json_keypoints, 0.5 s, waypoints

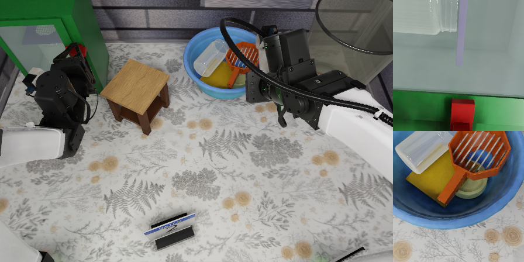R 416 -154 203, 70 11 -70, 16 -99 0, 0. L 499 279 200, 99 11 -1, 0 7 100, 45. Camera -3 -2 709, 49 -2 -87, 0 -100 2
{"right": {"points": [331.7, -167.4, 287.6, 414.2, -143.9, 203.1, 417.3, -163.7, 203.0]}, "left": {"points": [379.8, 266.2, 201.1, 499.1, 281.6, 232.3, 499.1, 276.8, 167.9]}}

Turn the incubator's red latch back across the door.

{"right": {"points": [331.7, -167.5, 287.4, 414.1, -143.9, 202.9, 417.2, -163.6, 202.8]}, "left": {"points": [337.1, 261.7, 203.8, 455.2, 279.3, 238.6, 457.0, 274.7, 173.3]}}
